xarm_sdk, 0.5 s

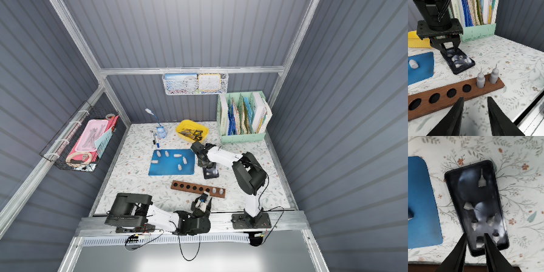R 318 -82 57, 29 -6 -96, -13 -99 2, 27. L 107 -75 69, 82 -46 -35, -49 -87 0, 41. Camera -130 -60 892, 63 -1 -77, -3 -100 -1
right.set_servo_cartesian([318.5, -82.5, 57.1, 178.9, -17.0, -7.3])
right.set_gripper_position(248)
left.set_servo_cartesian([107.2, -75.0, 69.4, -179.4, -69.6, -29.7])
left.set_gripper_position(375)

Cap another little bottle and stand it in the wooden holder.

right.set_servo_cartesian([318.3, -82.3, 57.0, 178.9, -16.9, -7.3])
right.set_gripper_position(253)
left.set_servo_cartesian([218.5, 30.6, 87.8, -178.6, -68.6, -18.8])
left.set_gripper_position(378)
